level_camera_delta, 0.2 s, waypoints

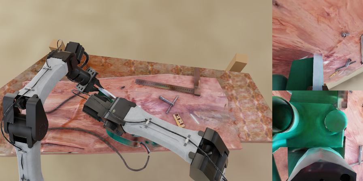R -50 740 284, 6 91 42, 56 -38 74, 54. L -156 799 436, 57 82 -3, 58 -37 73, 12. Camera 893, 0 88 47, 100 0 0

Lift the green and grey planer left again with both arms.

R497463512511474502482 L471443492510474490488
